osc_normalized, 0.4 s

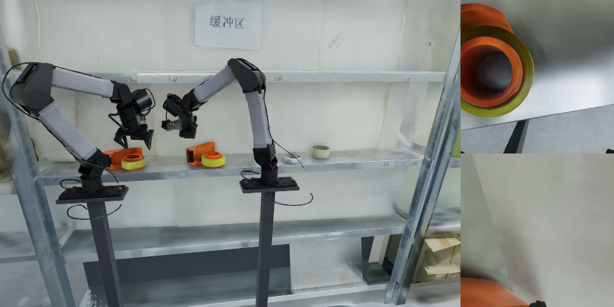R 312 -19 128, 78 -6 -63, 62 -15 77, 0. L 189 190 116, 39 -6 -92, -16 -99 -1, 91. Camera -841 -55 435, 94 -12 -33, -13 -99 0

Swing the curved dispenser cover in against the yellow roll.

[0.119, -0.059, -0.110, -0.066, 0.025, 0.012, 1.00, 0.000, 0.000, 0.000, 0.000, 0.000, 0.000, -1.00]
